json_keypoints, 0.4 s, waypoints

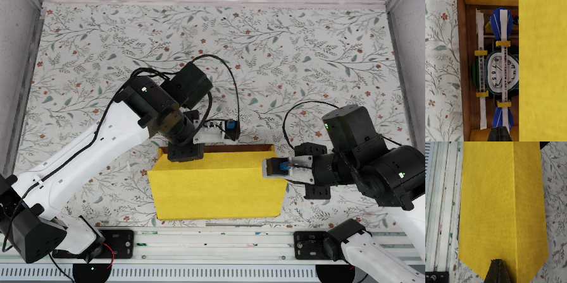R 134 -135 223, 8 60 -80, 99 1 10, 0. L 198 35 184, -10 -35 -93, -99 -1 11, 0. Camera -6 11 867, 31 -1 -95, 1 -100 1
{"right": {"points": [125.4, -206.6, 318.9, 124.5, -134.6, 222.4, 144.4, -134.4, 224.4]}, "left": {"points": [210.5, 77.2, 295.4, 188.4, 34.5, 185.0, 208.3, 34.7, 182.8]}}

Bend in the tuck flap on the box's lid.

{"left": {"points": [209.3, 77.5, 292.5, 179.8, 36.4, 183.3, 199.4, 36.3, 179.8]}}
